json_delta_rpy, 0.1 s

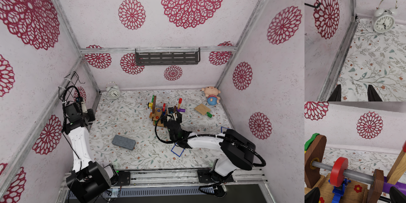R 344 -56 202, 99 2 -15, 3 -100 9, 87. L 324 458 255, 76 23 -61, 26 -97 -4, 34. Camera -133 65 891, 64 -1 -77, -3 -100 -1

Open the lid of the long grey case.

{"right": {"position": {"x": -2.1, "y": 7.9, "z": -1.9}, "rotation": {"roll": -0.2, "pitch": 0.8, "yaw": 1.7}}, "left": {"position": {"x": -4.9, "y": 3.3, "z": 1.4}, "rotation": {"roll": -0.3, "pitch": 0.3, "yaw": 0.6}}}
